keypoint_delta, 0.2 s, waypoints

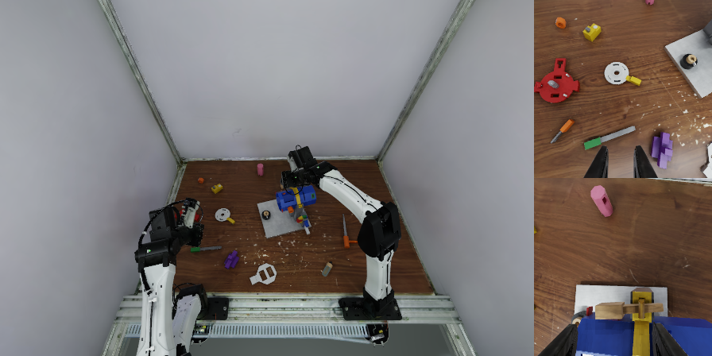R 84 722 582, -31 81 51, 95 20 26, 64. L -256 689 352, 17 73 66, 97 -2 -22, 23. Camera 910, -1 77 64, 100 2 0

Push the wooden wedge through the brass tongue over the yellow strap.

R493528512506505497498503495 L499500501497501500506501498
